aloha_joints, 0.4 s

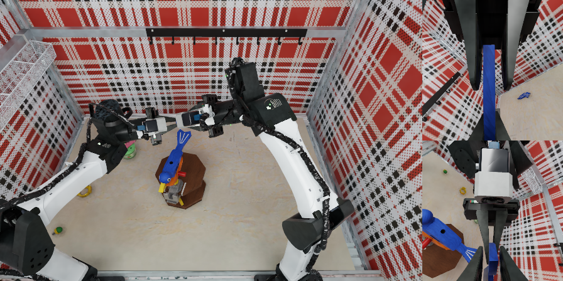R joints 28 101 126 -61 -45 -76, 314 -1 425, 18 89 -42, 70 18 69, 20. L joints -22 89 74 21 57 39, 348 11 388, 18 -98 6, -71 -17 -68, 7. Camera -124 -61 876, 64 -1 -77, -1 -100 1
[-0.391, 1.562, 1.284, 0.368, 0.998, 0.672, 0.08, 0.495, 1.756, 2.206, -1.070, -0.780, -1.325, 0.21]

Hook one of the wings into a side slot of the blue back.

[-0.391, 1.562, 1.284, 0.368, 0.998, 0.672, 0.00, 0.440, 1.739, 2.239, -1.152, -0.817, -1.362, 0.22]
